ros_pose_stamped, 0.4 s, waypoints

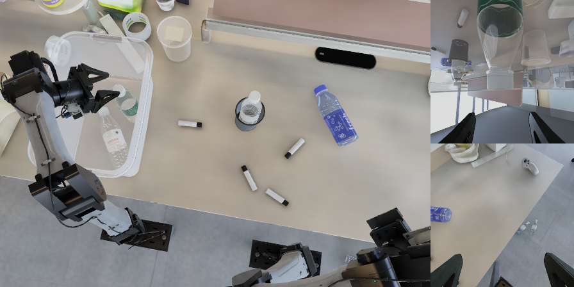R 110 -411 327, 40 -56 -72, -78 -62 5, 92. L 366 331 251, 54 -61 -58, 74 67 -2, 60. Camera 60 -4 1064, 24 4 -97, 17 -98 0
right_pose: {position: {x: 0.1105, y: -0.4110, z: 0.3275}, orientation: {x: 0.840, y: -0.396, z: 0.323, w: 0.183}}
right_gripper: {position: 0.0922}
left_pose: {position: {x: 0.3665, y: 0.3313, z: 0.2505}, orientation: {x: 0.356, y: 0.815, z: -0.191, w: 0.415}}
left_gripper: {position: 0.0603}

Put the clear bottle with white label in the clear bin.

right_pose: {position: {x: 0.1107, y: -0.4107, z: 0.3274}, orientation: {x: 0.840, y: -0.396, z: 0.323, w: 0.183}}
left_pose: {position: {x: 0.3676, y: 0.2834, z: 0.2956}, orientation: {x: 0.582, y: 0.718, z: -0.087, w: 0.371}}
left_gripper: {position: 0.0610}
